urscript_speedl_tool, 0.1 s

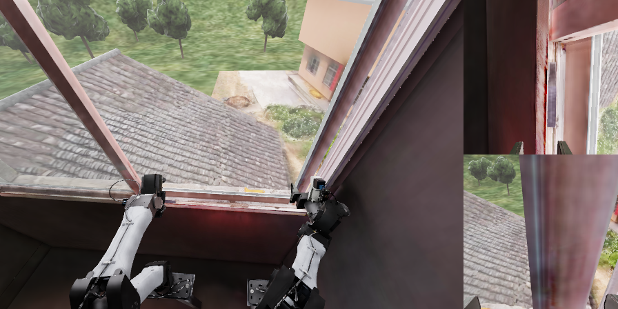R 295 598 411, -2 10 99, 100 1 2, 92. L -328 693 380, -32 84 45, 4 -46 89, 26. Camera 841, 0 71 70, 100 0 0

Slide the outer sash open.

speedl(in_tool([-0.004, -0.002, -0.001, 0.00, 0.00, 0.00]), a=5) # right
rq_move(0) # right
speedl(in_tool([0.000, 0.000, 0.000, 0.00, 0.00, 0.00]), a=5) # left
rq_move(182) # left
